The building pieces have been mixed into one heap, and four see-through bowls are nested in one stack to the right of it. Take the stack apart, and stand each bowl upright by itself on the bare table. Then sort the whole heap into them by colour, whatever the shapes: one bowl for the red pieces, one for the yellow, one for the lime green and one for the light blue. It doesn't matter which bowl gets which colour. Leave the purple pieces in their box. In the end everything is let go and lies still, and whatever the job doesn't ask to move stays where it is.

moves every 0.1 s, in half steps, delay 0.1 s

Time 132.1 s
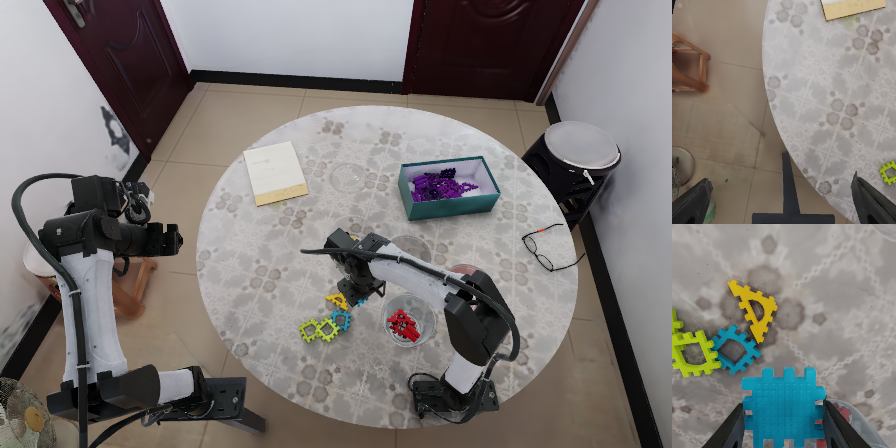C556 R514723342497600507580498560050 L402669350501588547600497505092

R569450499503486509490
R569454496501486507490
R569458496500486506490
R571460498500486506490
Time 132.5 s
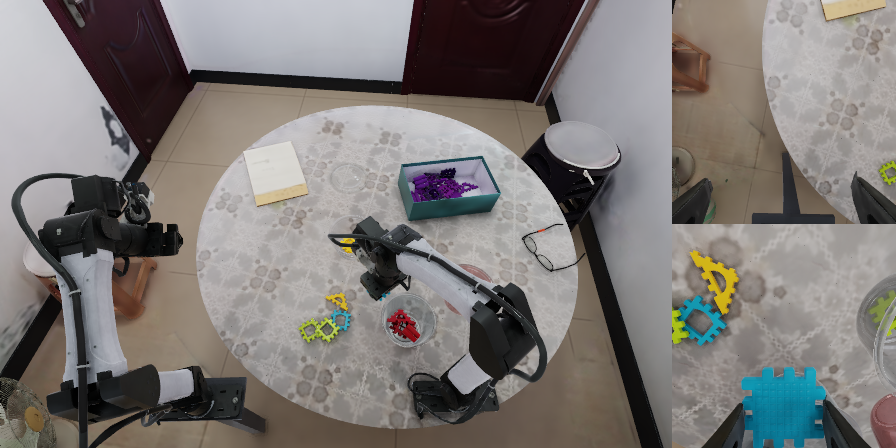C556 R528717344497600507579498561050 L402669350501588547600497505092

R571462498501486507490
R571464498504484507490
R572466496503484506490
R568468498503484506490
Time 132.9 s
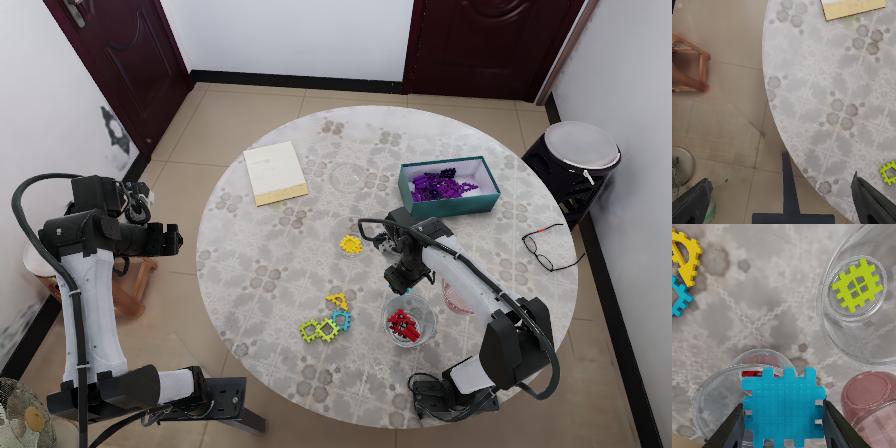C556 R542713345497600506578498563050 L402669350501588547600497505092

R568472500503484506490
R569472502504482507490
R568472503506482506490
R565486506504482507490
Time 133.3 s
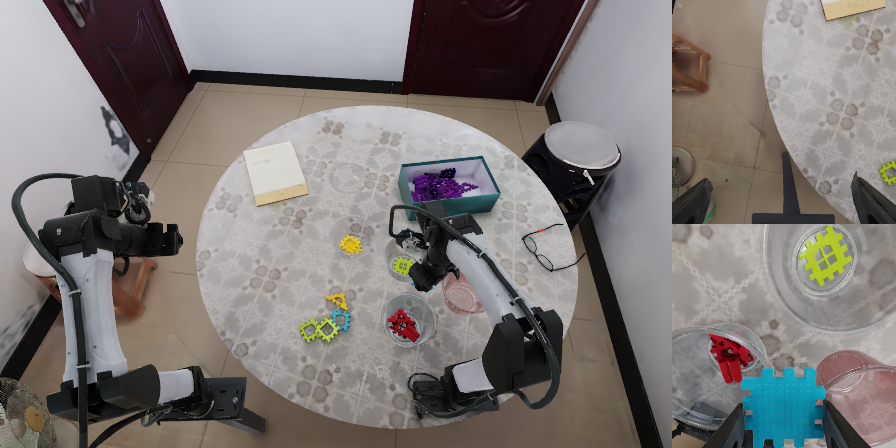C556 R556711346497600504577499564050 L402669350501588547600497505092

R562500509503482506490
R564510510500482506490
R538512505499484507490
R538524505500484506490
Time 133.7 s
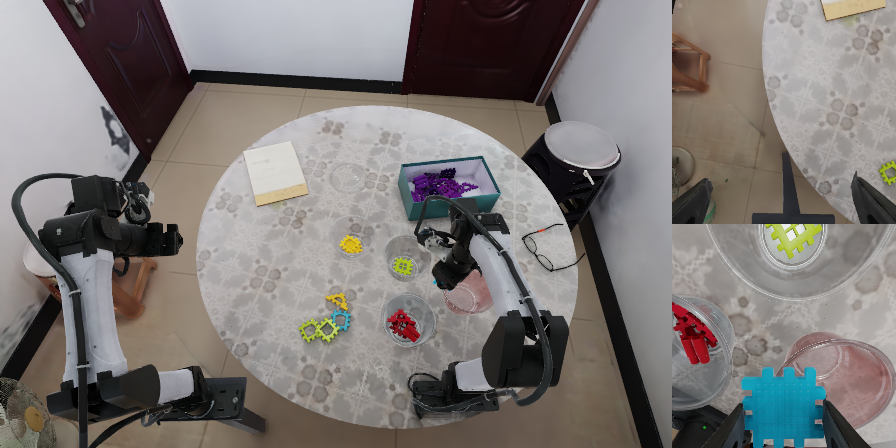C556 R569712348497600503574500567050 L402669350501588547600497505092

R544532505501486507490
R555536505500490506490
R548550503500490506490
R537560503501490507490
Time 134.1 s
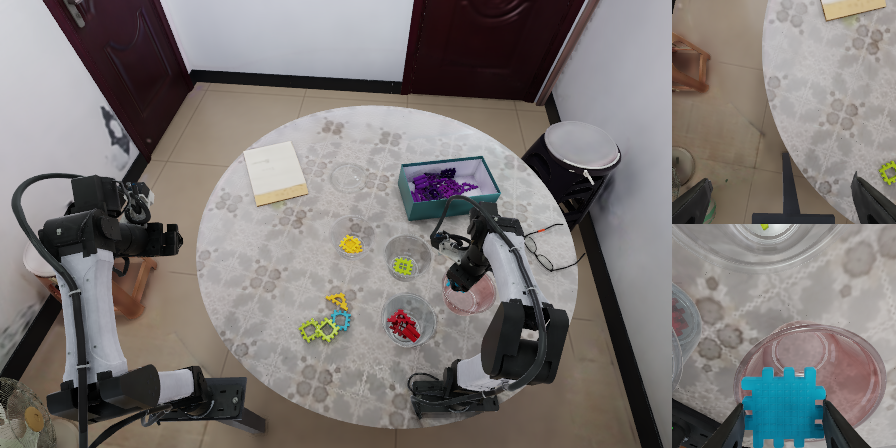C556 R579718349497600503573500568050 L402669350501588547600497505092

R527562499500490508490
R511542497499492507490
R500534500501492507490
R496532504503494506490
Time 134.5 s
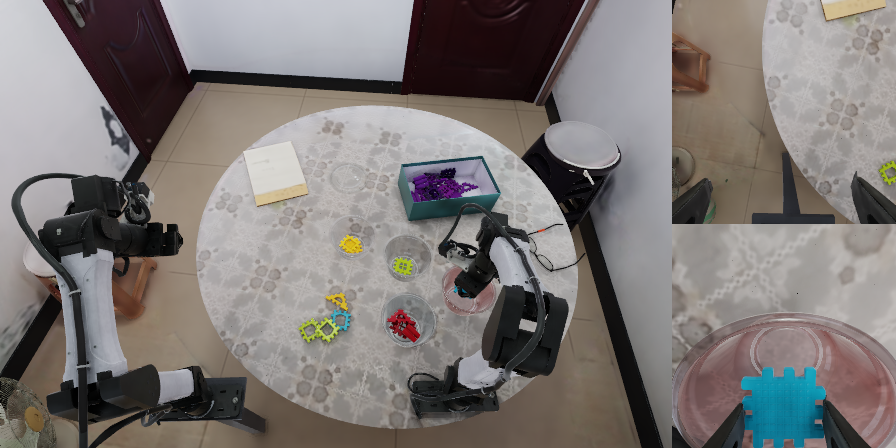C556 R585727349497600502571501570050 L402669350501588547600497505092

R496534501501496507490
R496532499501498507490
R494524500501498507490
R492518500501498507490
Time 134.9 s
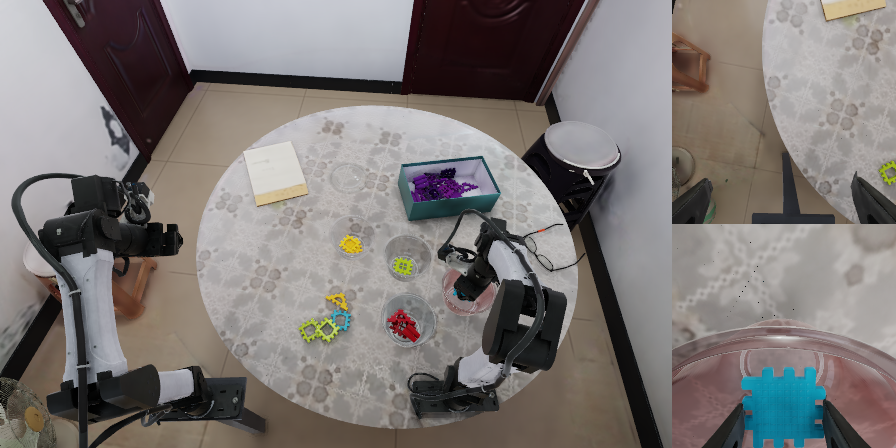C556 R587733349496600502570501571050 L402669350501588547600497505092

R493516501503498506490
R493514501503498506490
R493516501503498506490
R493514501501500507490
